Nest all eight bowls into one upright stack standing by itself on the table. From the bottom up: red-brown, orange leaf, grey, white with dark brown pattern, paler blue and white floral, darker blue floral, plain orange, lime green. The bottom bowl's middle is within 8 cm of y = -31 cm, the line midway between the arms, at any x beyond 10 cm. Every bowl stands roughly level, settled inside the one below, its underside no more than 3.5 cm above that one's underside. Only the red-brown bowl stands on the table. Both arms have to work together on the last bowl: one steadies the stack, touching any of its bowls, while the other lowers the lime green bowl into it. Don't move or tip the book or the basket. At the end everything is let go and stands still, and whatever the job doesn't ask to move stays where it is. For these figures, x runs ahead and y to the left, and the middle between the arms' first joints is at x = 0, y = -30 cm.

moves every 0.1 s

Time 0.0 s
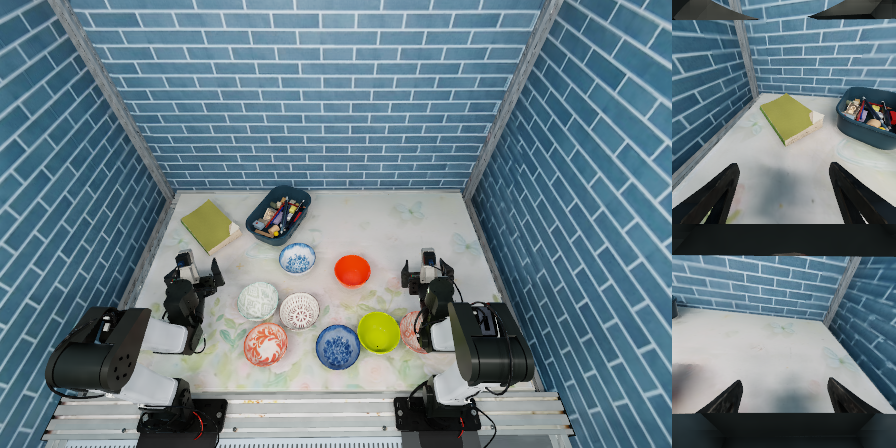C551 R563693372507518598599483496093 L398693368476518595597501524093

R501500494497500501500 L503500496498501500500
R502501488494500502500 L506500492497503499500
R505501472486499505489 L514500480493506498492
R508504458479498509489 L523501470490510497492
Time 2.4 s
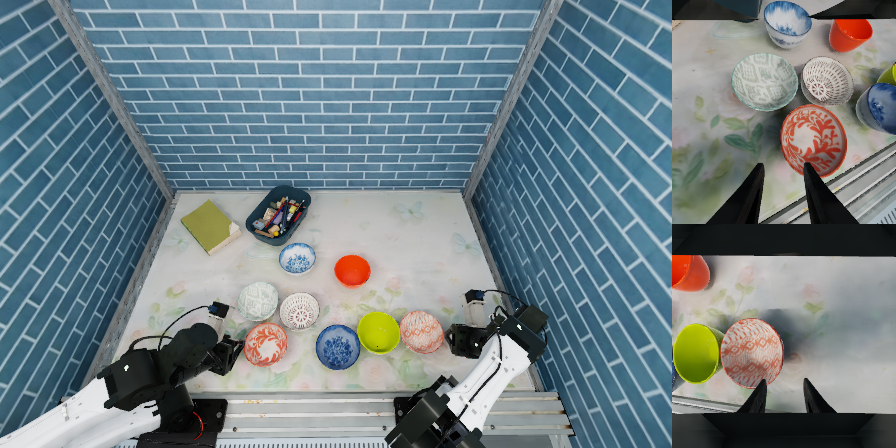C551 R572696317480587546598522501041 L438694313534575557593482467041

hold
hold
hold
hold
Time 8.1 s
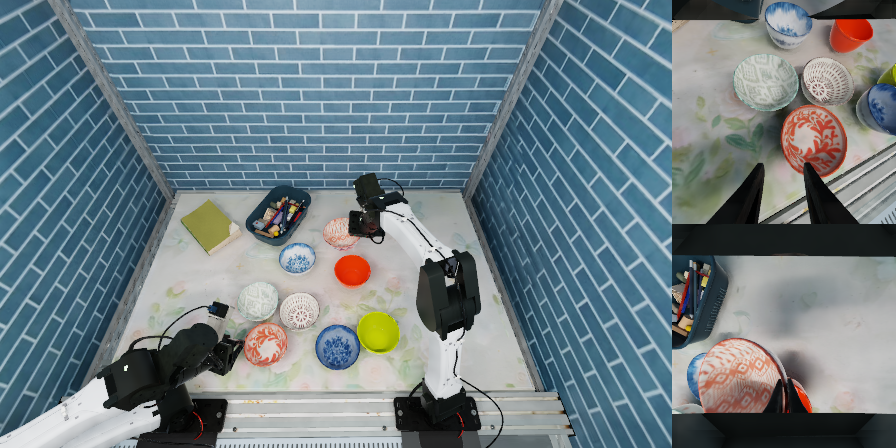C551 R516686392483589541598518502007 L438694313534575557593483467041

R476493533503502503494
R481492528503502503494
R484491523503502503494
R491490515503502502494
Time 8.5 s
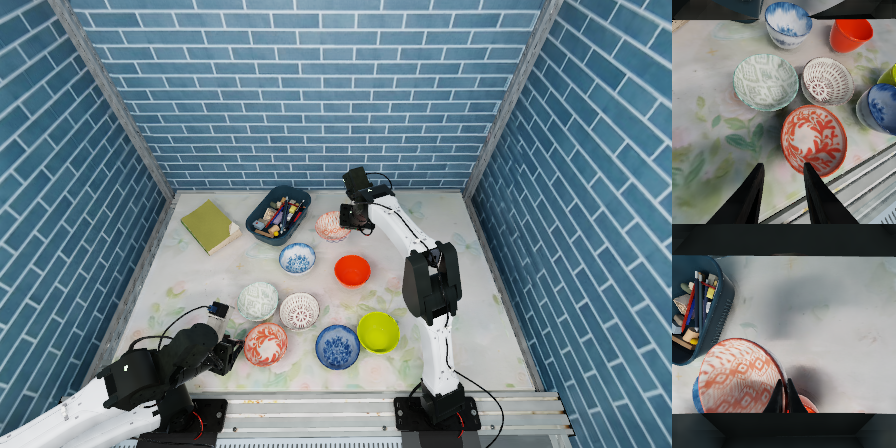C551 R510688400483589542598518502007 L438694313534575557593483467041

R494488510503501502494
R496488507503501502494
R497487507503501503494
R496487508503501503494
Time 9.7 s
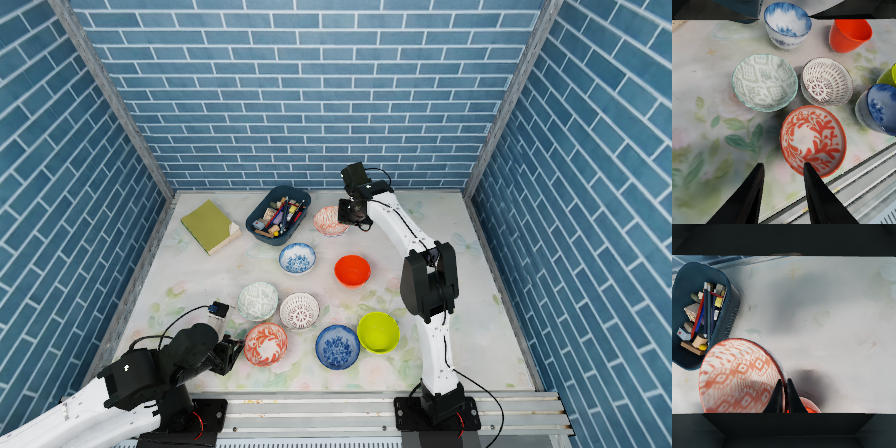C551 R508685403482588544598519500007 L438694313534575557593482467041

R503528503499500502494 L509511518
R504541502498500503494 L513519524
R502546502499499503494 L513528521
R502544504501500503494 L511534515
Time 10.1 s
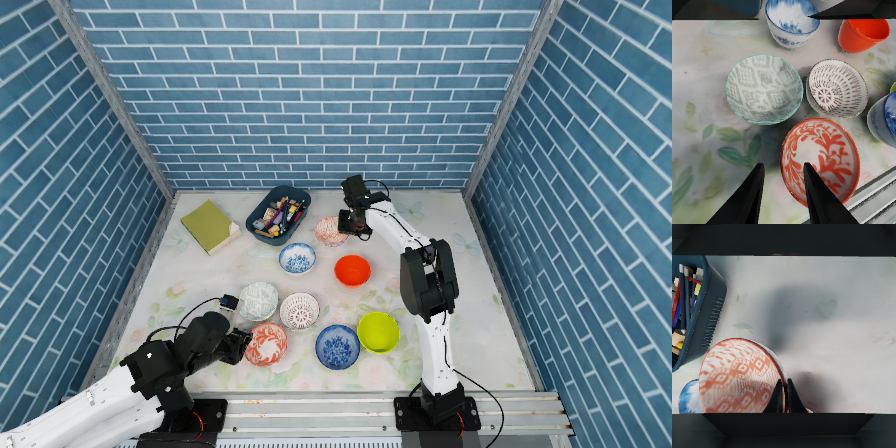C551 R509698401482590541598520500007 L441700319532577556594484469041

R501533507503500503494 L509526510502503498500
R500525508503500503494 L506519509503502498500
R499517508503500503494 L504510507503501498487
R500514506503500503494 L502507504502501499487
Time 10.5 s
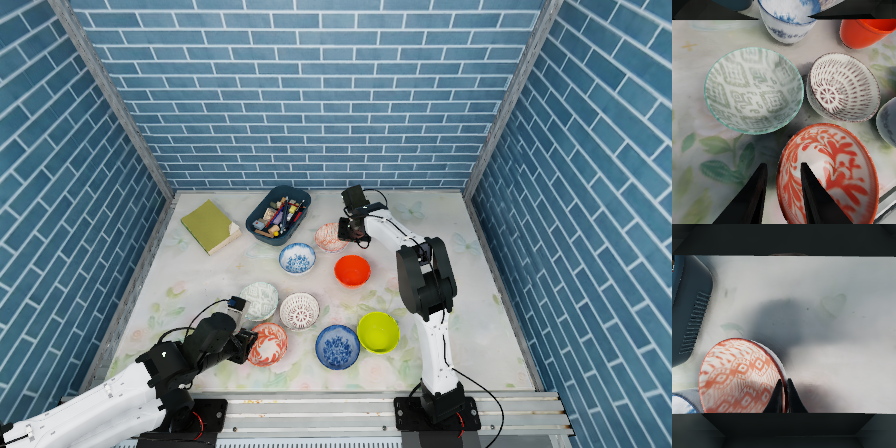C551 R509706402481589542598521500007 L443705321534575556593482467032

R502511503 L499506501501500499483
R503509501 L497508499500500500490
R503505501 L496509498499500501488
R503503501 L496509498499500502492
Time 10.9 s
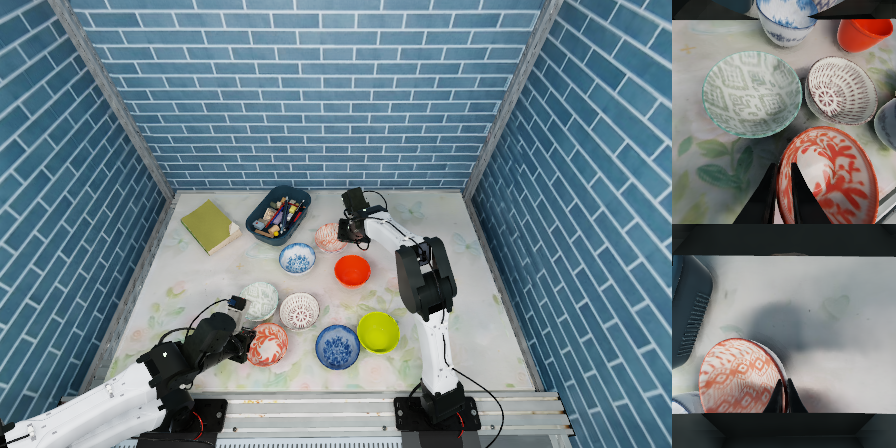C551 R508707403480588544598521501007 L444705322535574557593482467014

R503502500499500501516 L497507498499500501484
R504501499499500501516 L498505499499500501488
R504499499499500500531 L498503499500500501495
R503497498499500500519 L498503499499500501495
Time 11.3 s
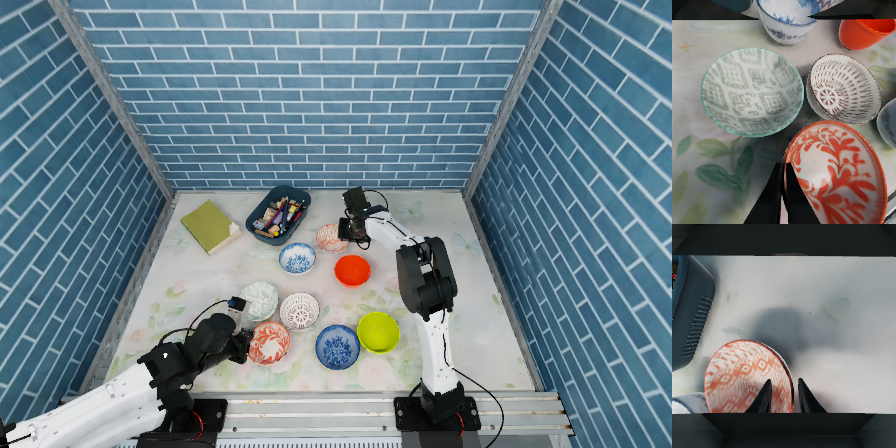C551 R508706403479587544597523501034 L443706322535574557593482467006

R503498497498500499510 L498503499499500501495
R504498497 L498503499
R504498497 L498503499
R504500496 L498503499
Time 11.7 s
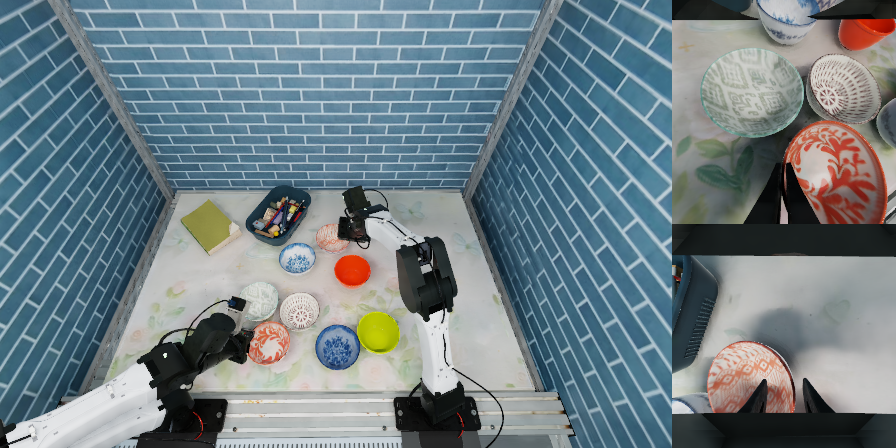C551 R508706404479587545597523501039 L443706322535574557592482467006

R504501495 L498503499
R505501495 L498503499
R504501496 L498503499
R504500497 L498503499
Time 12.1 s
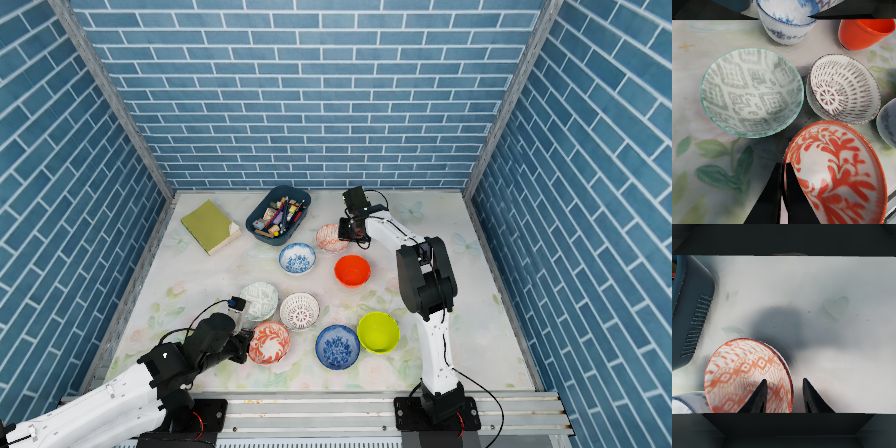C551 R509706403480588543597522500039 L443706322535574557592481467006

R502499499 L498503499
L498503499
L498503499
L498503499
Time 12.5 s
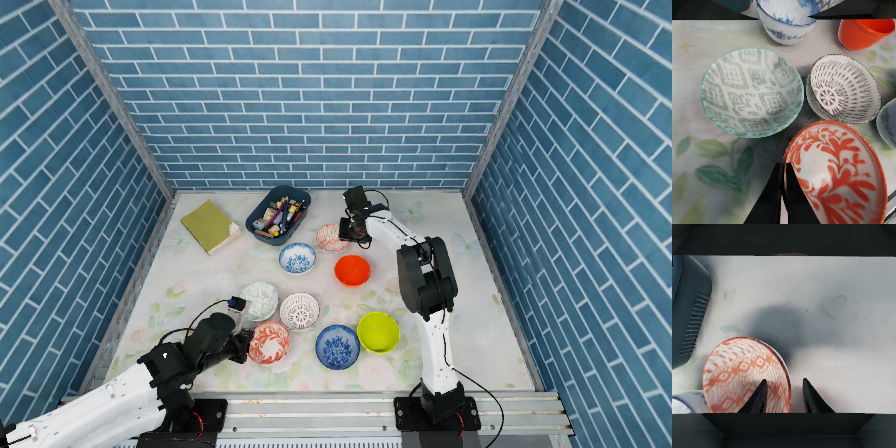C551 R509706403480588542598522500039 L443706322536574557592481467006

L498503498
R501494499 L498497498
R501490498 L498491498
R503476494 L498473498
R504462491 L498455498
R504453476503498500500 L503434505
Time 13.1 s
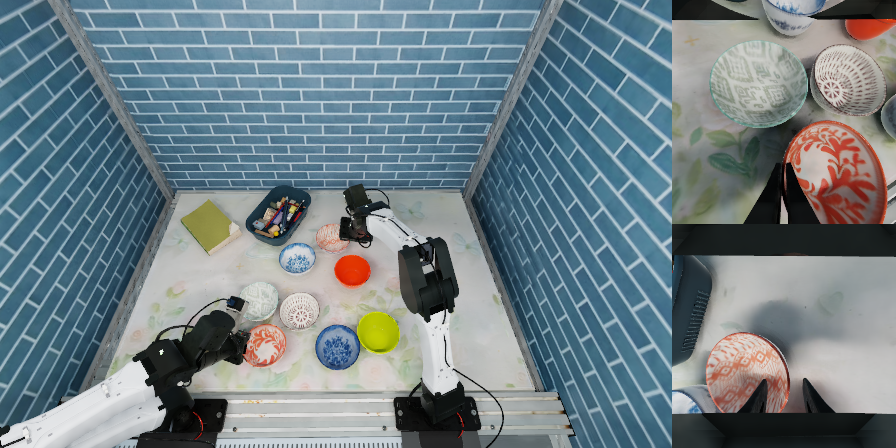C551 R510704401481589541598521499039 L441705320531579553593485467006

R503448462505496501500 L511415514504500496495
R501461442505492500500 L522417535506499494495
R498480429504489498500 L529427550506500493495
R491496423504487497500 L536450564505500493495
